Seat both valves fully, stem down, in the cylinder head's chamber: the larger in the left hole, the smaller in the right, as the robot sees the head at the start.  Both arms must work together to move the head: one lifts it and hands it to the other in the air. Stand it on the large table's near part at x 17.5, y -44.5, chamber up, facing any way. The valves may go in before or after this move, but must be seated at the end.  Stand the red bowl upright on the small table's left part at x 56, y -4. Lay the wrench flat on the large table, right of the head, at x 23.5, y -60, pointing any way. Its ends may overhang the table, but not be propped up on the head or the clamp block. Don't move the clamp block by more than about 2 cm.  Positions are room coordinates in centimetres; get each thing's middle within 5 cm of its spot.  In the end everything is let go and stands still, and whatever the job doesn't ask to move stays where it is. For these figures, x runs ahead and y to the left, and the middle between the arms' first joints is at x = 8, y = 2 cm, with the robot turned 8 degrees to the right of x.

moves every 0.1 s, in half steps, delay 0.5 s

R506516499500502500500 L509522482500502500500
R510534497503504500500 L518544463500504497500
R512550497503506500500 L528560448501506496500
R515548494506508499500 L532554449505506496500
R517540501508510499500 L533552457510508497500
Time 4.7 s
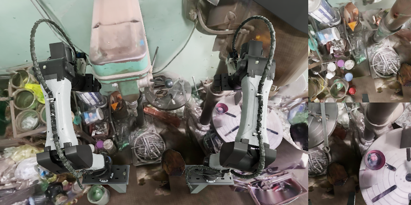C556 R574644367502589546600498499094 L431641367501587549600500498093

R518538503511510499500 L533554460508508496500
R518540503510510500500 L532556462508506493500
R518542503510510500500 L532556462508506493500
R518540503510510500500 L533556460508506493500
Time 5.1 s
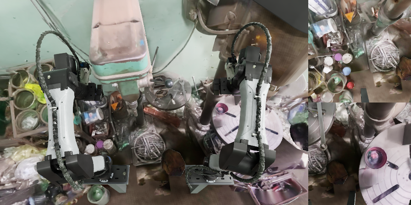C556 R575652366502590544600499497094 L434651358503589546600499496093

R516540505510510500500 L535556459508506493500
R516540505510510500500 L535558459506506492500
R516542505510510500500 L533558460506506492500
R518544503510512500500 L538558464506506492500
